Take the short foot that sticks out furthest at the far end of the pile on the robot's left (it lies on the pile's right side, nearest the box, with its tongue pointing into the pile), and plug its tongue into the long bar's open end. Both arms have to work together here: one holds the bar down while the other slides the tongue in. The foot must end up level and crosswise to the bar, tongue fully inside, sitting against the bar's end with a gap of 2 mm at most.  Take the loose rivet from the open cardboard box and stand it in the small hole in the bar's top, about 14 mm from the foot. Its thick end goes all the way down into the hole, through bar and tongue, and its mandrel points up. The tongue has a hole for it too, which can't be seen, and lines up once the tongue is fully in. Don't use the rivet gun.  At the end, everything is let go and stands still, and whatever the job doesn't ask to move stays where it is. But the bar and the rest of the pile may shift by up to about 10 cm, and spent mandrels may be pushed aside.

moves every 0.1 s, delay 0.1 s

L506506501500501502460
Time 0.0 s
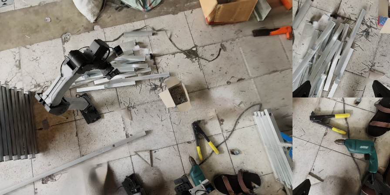C579 R556717193540587528555502416095 L463718336540588526554500416095

L512511501500502503460
L521521503501503506469
L530528505502503507488
L532528508503503507494
L533527510504502506500
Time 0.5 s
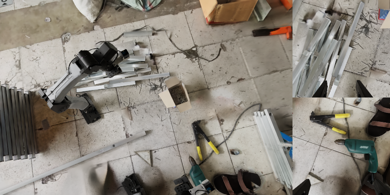C579 R556717193540587528555502416095 L469725335535591522548503412045

L533526512504501506500
L535527511504502506500
L525519509504501504500
L525519509504501504500
L527520508504501505500
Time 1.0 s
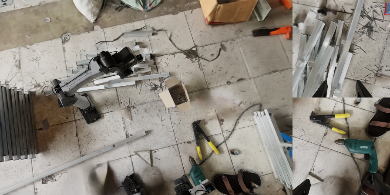C579 R556717193540587528555502416095 L481737337526594522542509410045

L533526508504502507500
L527519507503502505500
L527515508504502503500
L529513509505502502500
L536518509505503504500
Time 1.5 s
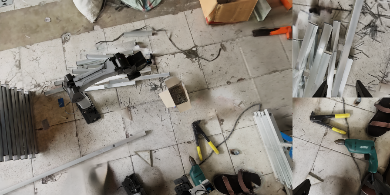C579 R556717193540587528555502416095 L490747338517596521537514408045

L528516507504502504500
L527518507504502505500
L527517507504502505500
L534521508504503506500
L525518506503503505500
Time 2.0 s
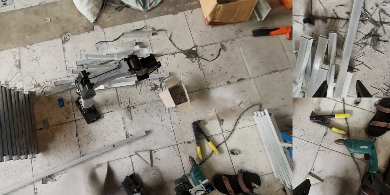C579 R556717193540587528555502416095 L501756340511597523531519407045

L522520505503503506500
L523519505503504507500
L531522506504505508500
L522521503503504508500
L515522501502504509500
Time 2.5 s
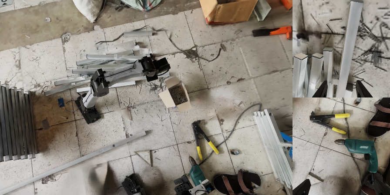C579 R556717193540587528555502416095 L513766342506597525526522406045

L511517502502503509500
L515514504502503507500
L512515502502503508500
L507515500501503508500
L503511500501503507500
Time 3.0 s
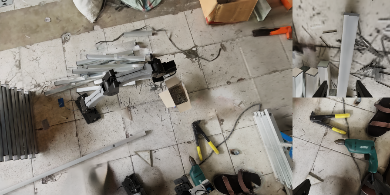C579 R556717193540587528555502416095 L521773343501597526521525406045

L501509500501503507500
L501507500501502506500
L502508500501502506500
L501509499501502506500
L501510498501502506500
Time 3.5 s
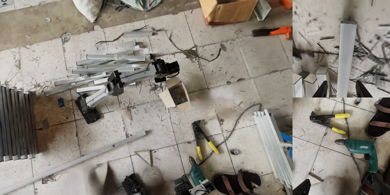C579 R556717193540587528555502416095 L524776343498596526519526405045

L499509498501502506500
L498507499501502505500
L496505499501502505500
L496503499501501504500
L497503500501501504500
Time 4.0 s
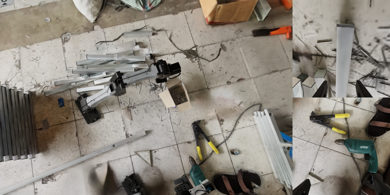C579 R556717193540587528555502416095 L525778343497596526517527405045

L497503499501501504500
L497504499501501504500
L496504499500501504500
L497503499
hold
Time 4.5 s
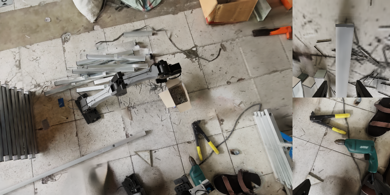C579 R556717193540587528555502416095 L525778343495596527516528405045

hold
hold
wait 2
L500505501499500501500
L499511502498501504500
L498516503498501504500
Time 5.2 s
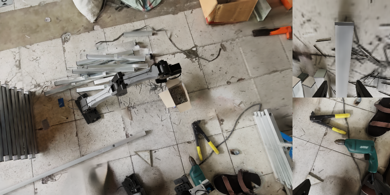C579 R556717193540587528555502416095 L525779343494596527515528405045

L496519503498501505500
L493517502498500505500
L496515503498500503500
L496514503498500503500
L496513504
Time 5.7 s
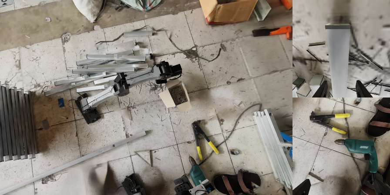C579 R556717193540587528555502416095 L525784343490596526512527404045

L497513504
L496514505
L497511505499499500490
L498508505499499500490
L500501506500499498494
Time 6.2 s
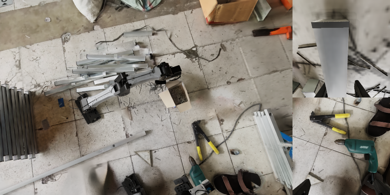C579 R556717193540587528555502416095 L523788343486596525510526404038

L501498506500499497500
L501498505
L500496505
L501493505500498497466
L500493504500498498466
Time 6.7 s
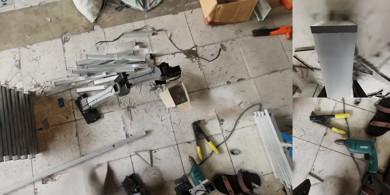C579 R556717193540587528555502416095 L523790343487596525510526404030

L500492503500499498476
L501492501500499498476
L502493500500500498476
L502493499
L502493499
L501494500
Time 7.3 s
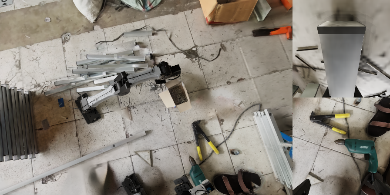C579 R556717193540587528555502416095 L523790344487596524511526404025

L501495500
hold
hold
L499502500
hold
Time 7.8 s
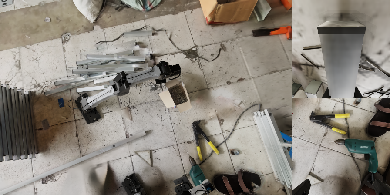C579 R556717193540587528555502416094 L524788344489596525512526404025

hold
L499502500
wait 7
R497502502 L499495498500499500490
R495504503 L498489497500497499490
R488509507501501498460 L491477494499492498490
R483511511502502496460 L485465491498486497490
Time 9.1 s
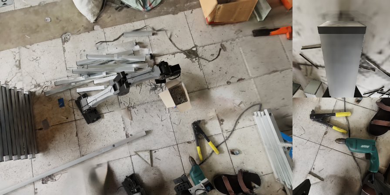C579 R555719194538588528555502417085 L523788344488596525512526404025

R476512515503503493474 L479460487497480496490
R475512517504505491494 L476461485496476495490
R485507512504505492500 L479476487496480497490
R487507511504507492500 L483485485496480498490
R487510513504508491500 L487490482496478498490
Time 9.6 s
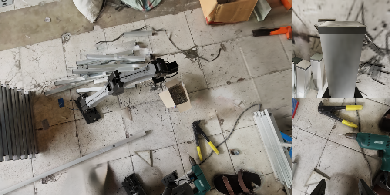C579 R543727200540586530557502418050 L517775341490597520533523408025

R486511513503507493500 L488493483496481499490
R484510513505508492500 L490490478496480498490
R485510513506510491500 L493487475497479496490
R486510511505509492500 L494488476497481497490
R486510512505509492500 L497489472497480496490
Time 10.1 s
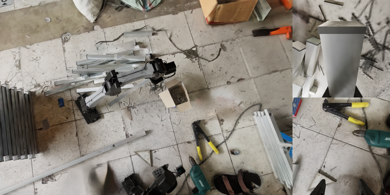C579 R533735206544584531557500418050 L514772336489598515555519419025

R486511513506511491500 L500492468497479495490
R488510511505510492500 L499495471497482497490
R486511511506511492500 L503495470497480495490
R486510513507512491500 L506495469497479494490
R488510511506510492500 L504496473497481494490
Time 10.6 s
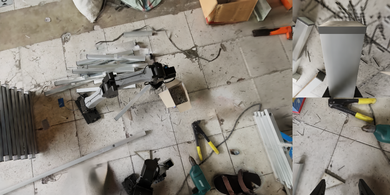C579 R523743212550581531555498416050 L513770327490599510572514432025

R487512512506510492500 L506496470497480493490
R486513514507511491500 L507497468497479493490
R487511512506510492500 L508498472497481493490
R486513513507510492500 L509500470497480493490
R485513514508510492500 L508502470497478492490
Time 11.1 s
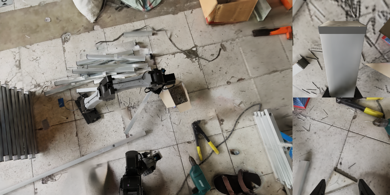C579 R513751219555578531553496415050 L514770317495600507586508450025

R487511512507509492500 L507501474497481493490
R485513514507508492500 L508501473497480492490
R484513515507509491500 L509502472496479491490
R486511512506507492500 L507503475496481492490
R485512513506507492500 L506504474496481492490
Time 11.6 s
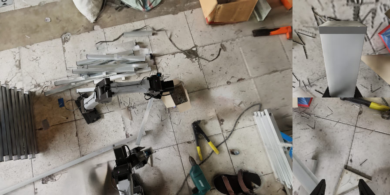C579 R504759225561574530548496412050 L515772309500600504596501471025

R483511515508507492500 L505505474496479491490
R485508514507506492500 L504504477496482492490
R482508518508506492500 L503505476496480491490
R480507520509506492500 L502506476495479491490
R483505518508504492500 L501506479496481492490
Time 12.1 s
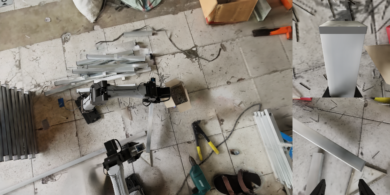C579 R495768230566570528543495410050 L513775301506600503600494493025

R482508517508504492500 L498509476495480492490
R482508517508504492500 L495513474495478492490
R485504515507503492500 L496510477495481493490
R489502511505502493500 L497509477496483494490
R495497508505502493500 L501508478496485494490
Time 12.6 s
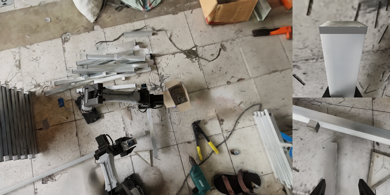C579 R485776236570565529540498408050 L507780293510599502598490516025

R496495508504501493500 L497510478497487495490
R497496505502501493500 L497509480497489496490
R499496503501500493500 L499507484498490497490
R501494501501500492500 L502503489498492497490
R502493500500499492500 L503502490499494497490
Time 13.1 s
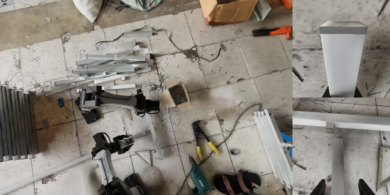C579 R482778239571564530537502407050 L504785287513599501595488529025

R502493500500499492500 L501502490499495498490
R502493501499499492500 L499503489499496499490
R502493501499499492500 L499503489499497499490
R503493500499499492500 L499504489499497499490
R503492499499499492500 L499503490500497499490
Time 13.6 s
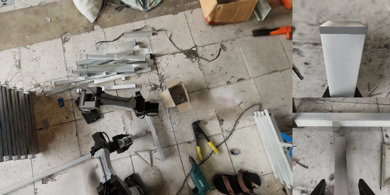C579 R481779240571563530537502407050 L503786285513599501593487534025

R504492498499499492500 L501501492
R505491499499498492500 L502500494
R506491498499498492500 L502499496
R506491498498498492500 L502499496
R505491498498498493500 L502499496
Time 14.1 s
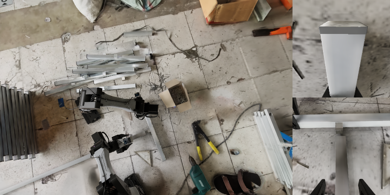C579 R480779240572563530536503407050 L503787283513599501593487535025

R505493498498499494500 L501499496
R503495498499499496500 L501499497
R502497499 L501499498
hold
hold
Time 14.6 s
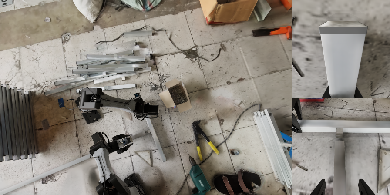C579 R482777240575559530538499407050 L503787282514599501592487536025

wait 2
R498508499 L500500500
R497515499 L500501499
R496521499 L500502499
R497524499 L499503499
R498523498 L498504499
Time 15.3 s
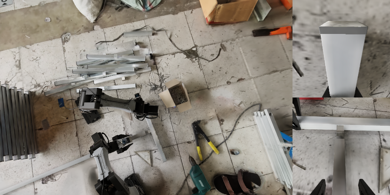C579 R481780240576558530538498408050 L503787282515599501592486536025

R498518499 L497504500
R498516500 L497505500499499500490
R498514500 L498505500
R499515499 L498504499
R500512498501500501460 L499504499
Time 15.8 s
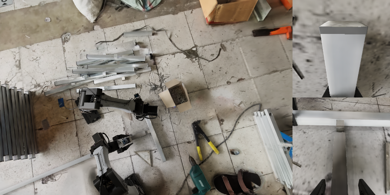C579 R481785240576558530538498408050 L502788282515599501592486536025

R500509498501500501460 L498505498
R500506499501500501469 L497506498
R500506498501500501476 L497507497
R500506498501500501476 L498506498
R500506498500500501476 L499505498
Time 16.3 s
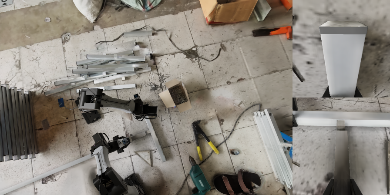C579 R481786240576558531539499408025 L502789282515599501592486536025

R500505498 L499504499
R500505498 L499504499
R500506498 L498503499
R500505498 L498503499
R500505498 L498503499
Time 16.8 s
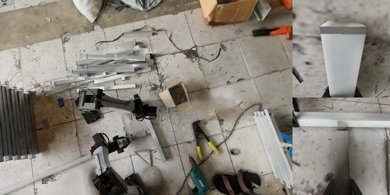C579 R481786240576557531539499408025 L502790281515599501592485537025

R500505498 L498503499
R500505498 L499502499
R500505498 L499502499
R500505498
R500505498
R500505498 L499502499
R500505498 L498502498
R500505498 L496502497500499500490
R500505498 L495502496
R500505498 L494501498
R500505498 L493501499500499501490
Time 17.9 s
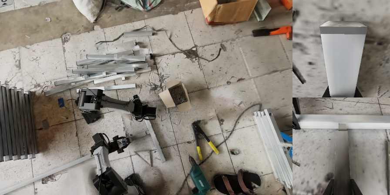C579 R481786240576557531539499408025 L501791281516599501592485537025

R500505498 L492501500
R500505498 L492500501
R500505498 L491500503500499503490
R500505498 L491500504500499503490
R500505498 L490500503499500504490
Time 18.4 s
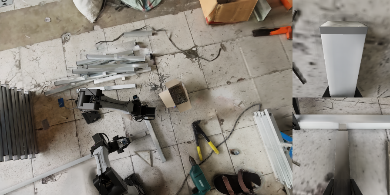C579 R481786240576557531539499408025 L501791280517599501591484538025

R500505498 L488500503499500505490
R500505498 L486500500498500507490
R500505498 L485501498498500509490
R500505498 L484501497497500510490
R500505498 L485501496497500511490
R500505498 L487501496498500509490
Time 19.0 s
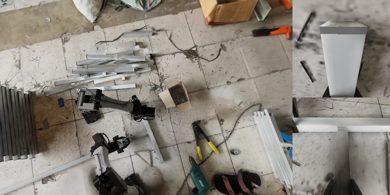C579 R481786240576557532539499408025 L498791280512599498592490538025

R500505498 L490502496498500508490
R500505498 L491502497498500507490
R500505498 L490502496498500508490
R500505498 L489502495498500508490
R500505498 L490502496498500507490
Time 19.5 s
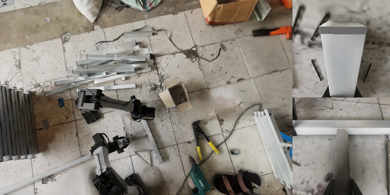C579 R481786240576557532539499408025 L496791279507600497592494539025

R500506498 L491502497499500506490
R500505498 L492503497499500506490
R500505498 L492503497499500506490
R500505498 L492503497499500506490
R500505498 L493503497499500505490
R500505498 L493503498499500505490
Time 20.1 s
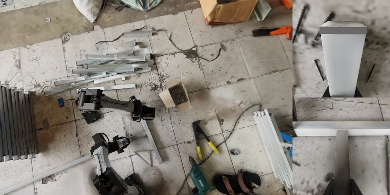C579 R481786240576557532539499408025 L495791278506600496592497539025

R500505498 L495502498500500504490
R500505498 L497502499
R500505498 L497502500
R500505498 L497502500
R500505498 L497502501
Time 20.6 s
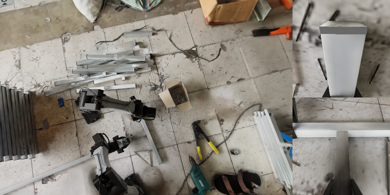C579 R481786240576557532539499408025 L494791278503600495592500538025

R500505498 L497502501
R500505498 L497501500
R500505498 L497501500
R500505498 L497501500
R500505498 L497501500
R500505498 L497501500
R500505498 L497501500
R500505498 L497501500
R500505498 L497501500
R500505498 L497501500
R500505498 L497501500
R500505498 L497501500
R500505498 L497501500
R500505498 L497501500
R500505498 L497501500
R500505498 L497501500
R500506498 L497501500
R500505498 L500501501500500501490
R500505498 L503501502
R500505498 L503501502500500501534
R500505498 L502501502500500500534
R500505498 L503501501500499499528
R500505498 L514502502501496494500
